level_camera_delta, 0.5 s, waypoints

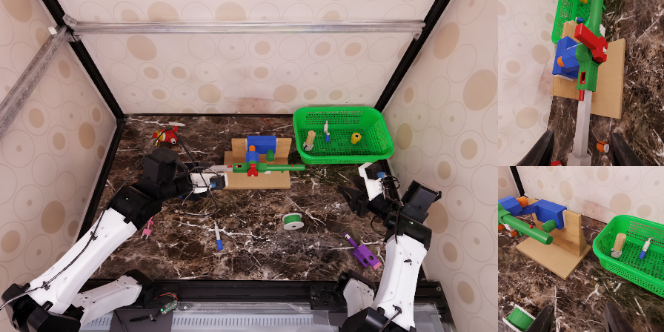R 291 678 361, -53 36 77, 83 2 56, 43. L -108 647 379, 60 54 59, 12 67 -73, 48. Camera 912, 0 85 53, 100 0 0

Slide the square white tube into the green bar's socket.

R500500500500500500501 L503505504548492504499
